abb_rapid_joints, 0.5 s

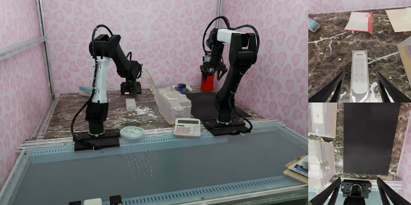R joints -3 61 64 -80 -1 -7, 189 -309 194, 23 2 -97, 7 -100 0, 80. L joints -34 105 58 -1 -20 -21, 408 97 71, 70 -7 -71, -10 -100 0, 71. Camera -1050 275 520, 92 -20 -32, -21 -98 0
T_ROB_R: MoveAbsJ [-3.4,60.7,64.0,-79.7,-1.2,-7.3], vmax, fine, tool0;
T_ROB_R: g_MoveTo 79.8;
T_ROB_L: MoveAbsJ [-33.8,104.6,57.9,-1.5,-19.6,-20.7], vmax, fine, tool0;
T_ROB_L: g_MoveTo 71.0;

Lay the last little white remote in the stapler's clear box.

T_ROB_L: MoveAbsJ [-32.5,114.9,59.1,6.4,-19.3,-20.7], vmax, fine, tool0;
T_ROB_L: g_MoveTo 71.8;
